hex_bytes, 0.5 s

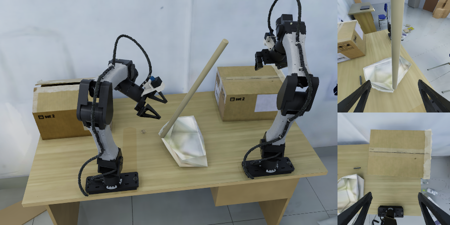R 407 660 1072, -7 89 46, 99 2 12, 93. L -30 739 903, 83 51 -21, -25 2 -97, 93. Camera 974, 0 64 77, 100 0 0

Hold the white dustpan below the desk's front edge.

8008008008008008000008048018B270380382D1BE
